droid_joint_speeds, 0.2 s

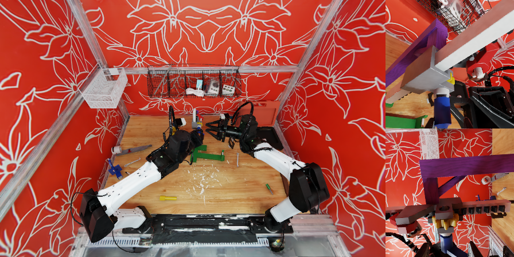R joints 24 90 63 23 -51 90, 359 -9 307, 28 96 -4, -5 -3 -100, 37. L joints -45 72 62 -6 -16 -52, 323 38 315, 84 -47 -27, -15 -68 72, 28. Camera -138 59 881, 65 1 -76, 0 -100 -1

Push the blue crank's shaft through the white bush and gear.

[0.00, 0.00, 0.00, 0.00, 0.00, 0.00, 0.63, 0.01, 0.01, 0.01, 0.00, 0.01, 0.00, 0.71]
